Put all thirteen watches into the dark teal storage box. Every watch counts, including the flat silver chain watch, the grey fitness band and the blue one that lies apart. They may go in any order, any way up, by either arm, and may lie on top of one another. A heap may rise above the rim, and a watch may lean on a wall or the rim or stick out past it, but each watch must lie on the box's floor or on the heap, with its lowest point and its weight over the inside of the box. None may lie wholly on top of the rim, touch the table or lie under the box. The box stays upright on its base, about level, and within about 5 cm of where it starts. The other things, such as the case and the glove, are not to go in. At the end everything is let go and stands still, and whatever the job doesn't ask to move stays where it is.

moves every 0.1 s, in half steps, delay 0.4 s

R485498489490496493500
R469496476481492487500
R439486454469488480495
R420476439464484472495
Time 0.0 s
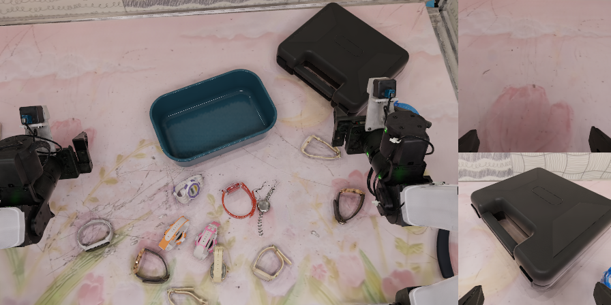C566 R562680356494538592600498508089 L415687345494551586600498508089

R405486418454482467487
R404508398442482460489
R409526386434480458484
R415530379433480456489
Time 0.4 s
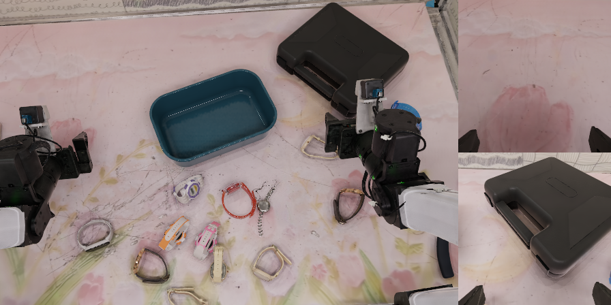C566 R555678352490546588599495514087 L415687345494551586600498508089

R421530379432480458484
R419536377430478458489
R421538377434476462484
R421536375436474466489
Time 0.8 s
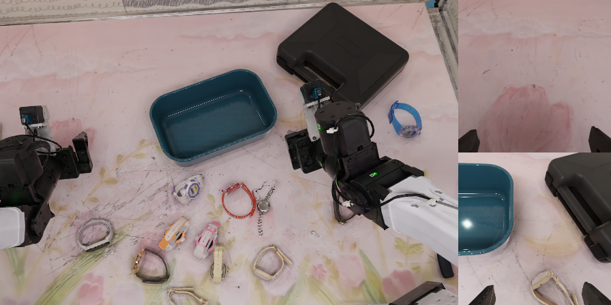C566 R533673340483565574593486534068 L415687345494551586600498508089

R429532383440472472483
R430530392443472478489
R453524413449476483492
R470518428455476485500
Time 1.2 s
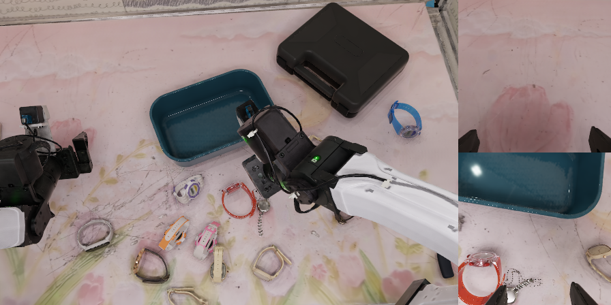C566 R514676324485586549582484554048 L415687345494551586600498508089

R491508451469484490500
R502502464479490491500
R508500472486492493500
R507500480490494493500
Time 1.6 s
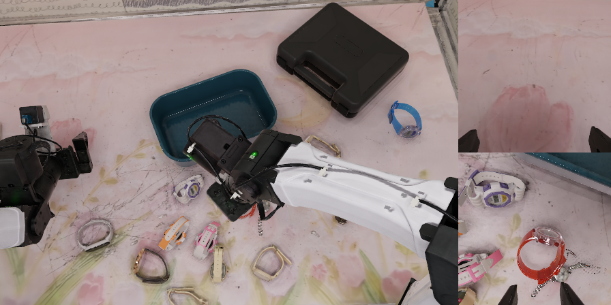C566 R501680311487596524572492569033 L415687345494551586600498508089

R507500484492494494500
R505500486494494494500
R505500488496496496500
R502500492
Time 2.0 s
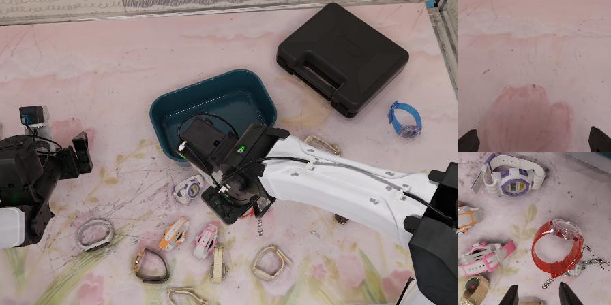C566 R500680308488598516570497572033 L415687345494551586600498508089

R502500496
hold
hold
hold
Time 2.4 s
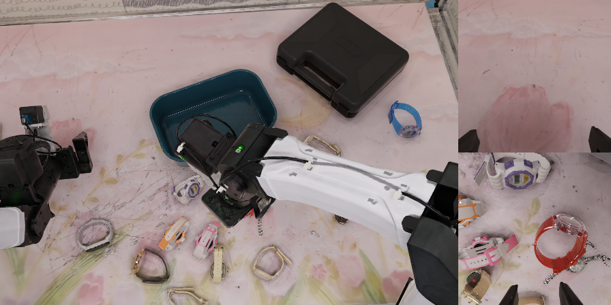C566 R500680306490599513568497573033 L415687345494551586600498508089

hold
R485514511504500504500
R473530520507500508500
R471556522506500508500
R475578518506500508500
R491584509502500502500
R500580504500500500500
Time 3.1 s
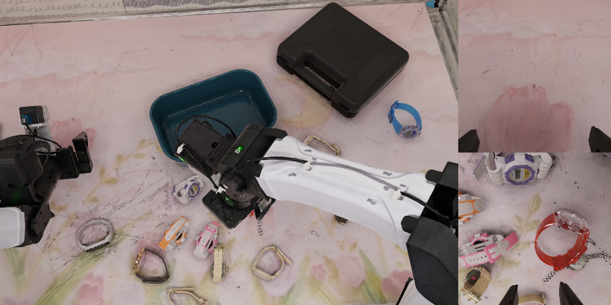C566 R500681306490599513568497573033 L415687345494551586600498508089

R502558502500500498500
R508542500498500498500
R508526498498500498495
R510518499498502498495
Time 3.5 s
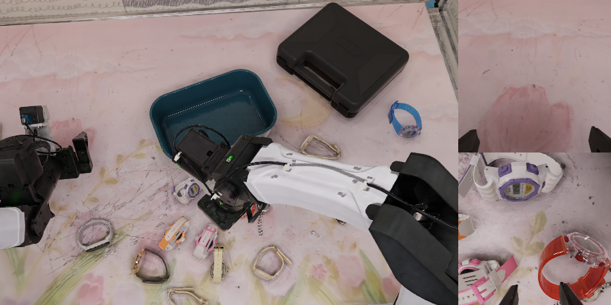C566 R497690308489598514568497574032 L415687345494551586600498508089

R510514499500502498492
R510514499500502498492
R510514499500502498492
R512514497498502498492
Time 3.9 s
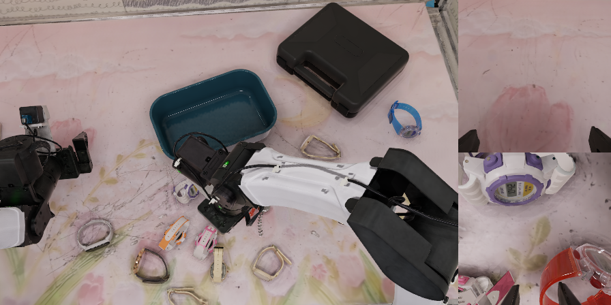C566 R497696308490599513567497574029 L415687345494551586600498508089

R510512497498502498492
R506508500498502500492
R502504502500502500494
R502502502500500500495
